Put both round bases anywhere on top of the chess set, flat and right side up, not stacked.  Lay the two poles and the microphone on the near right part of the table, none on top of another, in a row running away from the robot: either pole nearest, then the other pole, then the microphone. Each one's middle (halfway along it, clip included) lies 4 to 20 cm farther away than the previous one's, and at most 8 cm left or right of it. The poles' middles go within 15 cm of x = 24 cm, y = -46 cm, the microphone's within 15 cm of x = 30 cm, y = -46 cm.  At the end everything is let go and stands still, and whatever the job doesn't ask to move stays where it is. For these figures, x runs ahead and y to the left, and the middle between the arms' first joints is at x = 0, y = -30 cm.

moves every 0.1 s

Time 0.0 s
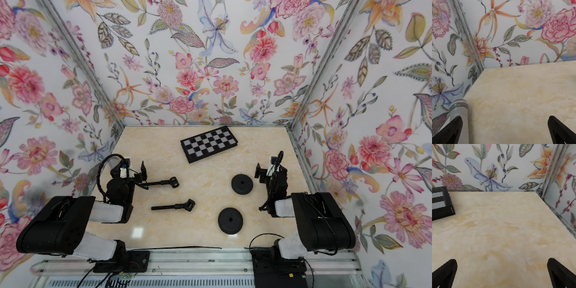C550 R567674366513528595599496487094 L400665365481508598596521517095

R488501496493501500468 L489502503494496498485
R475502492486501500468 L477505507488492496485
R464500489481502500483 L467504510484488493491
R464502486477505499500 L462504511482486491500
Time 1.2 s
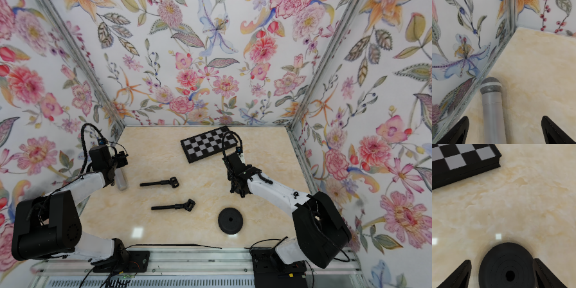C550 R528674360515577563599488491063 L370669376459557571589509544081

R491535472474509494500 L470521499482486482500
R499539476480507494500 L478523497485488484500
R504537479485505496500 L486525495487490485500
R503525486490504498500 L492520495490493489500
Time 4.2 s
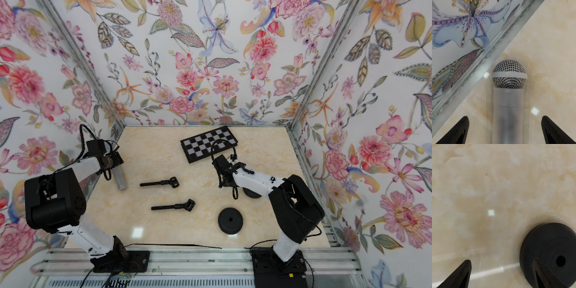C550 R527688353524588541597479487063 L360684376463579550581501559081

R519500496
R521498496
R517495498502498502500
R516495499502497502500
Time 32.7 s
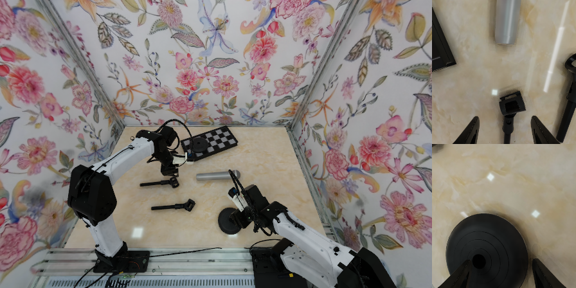C550 R521691312458588521575520563061 L452675356521598503513501401058

R499504502 L459498483495499509500
R499504503 L459498482496500510500
R499504503 L458499481495500510500
R500506502 L452500479495500511500
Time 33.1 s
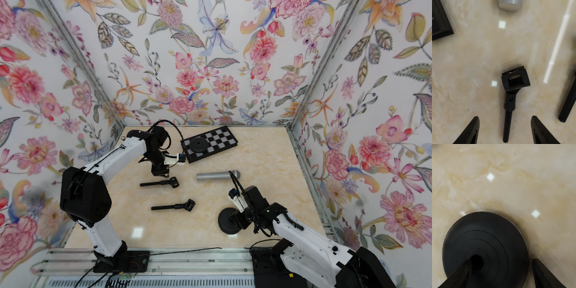C550 R521693312458588522575520564061 L440675356513599503515501401058

R500504502 L460498482495499509500
R501505502 L471508482495500509500
R502507500 L481516482495501508500
R502507500 L483521482494500508500
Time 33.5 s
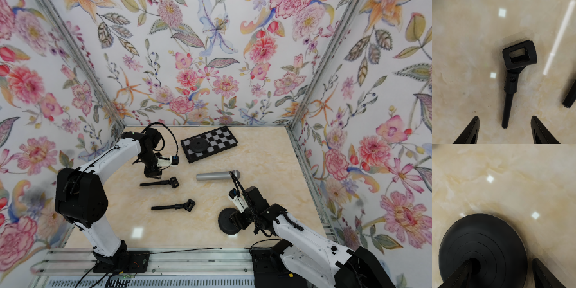C550 R521694312457587523575520563061 L432678354506600501517500401058

R502507498 L486519486496500507500
R502507498 L490511490497500505500
R503508497 L492512490497500504500
R503508496 L494512489496500503500
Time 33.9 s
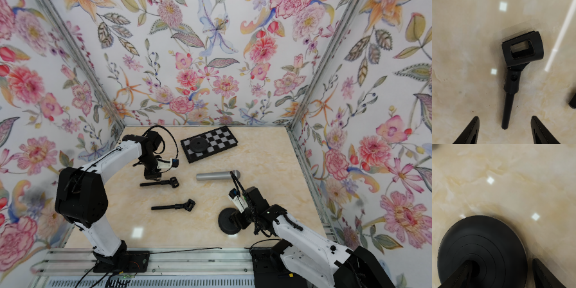C550 R521694312456586524575520563061 L430681354502600502517502401058

R504509496 L495515488496500503500
R505510496498499498500 L496515488495500502500
R505510495497499498500 L496515488495500502500
R506511495497499497500 L496515488495500502500
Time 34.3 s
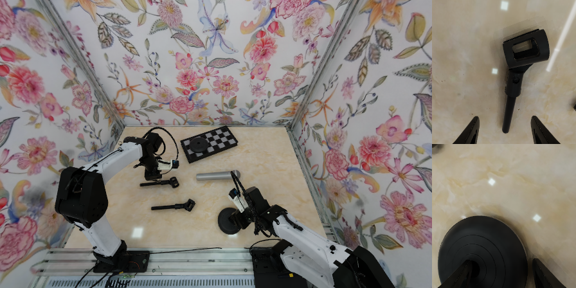C550 R521694313454586524574522563061 L429683354501600503517503401058

R507512495498499496500 L496516487494500502500
R507512494498499496500 L496514486494500502500
R507511494498499496500 L497512486494500502500
R508511493497500495500 L497510486494500502500
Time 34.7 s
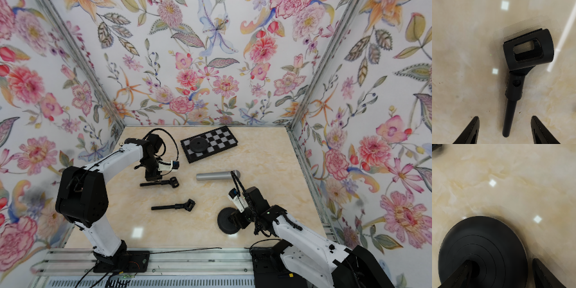C550 R520694313453585524574522564061 L429685354501600503517503401058

R509511493497500495500 L496509486494500502500
R509511493497500495500 L496508486494500502500
R509511493497500495500 L496508485493500502500
R509512493497500495500 L496508485493500502500
R509511493497500495500 L496508485493500502500
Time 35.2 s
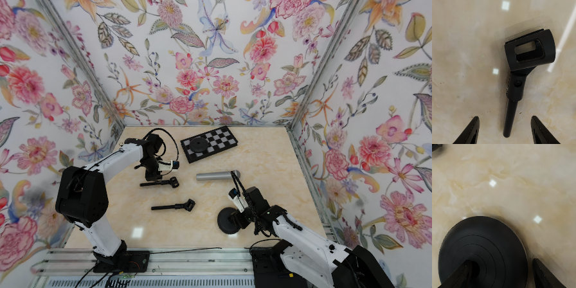C550 R520694313453585524574522564061 L429685355501600504517504402058

R508511493497500495500 L497508485493500502500
R508511493497499495500 L497508485493500502500
R508511493497500495500 L497508485493500502500
R508511493497500495500 L496508485493500502500
R508511493497499495500 L496508485493500502500
R509511493497500495500 L496508486494500502500
R508511493497500495500 L497507486494500502500
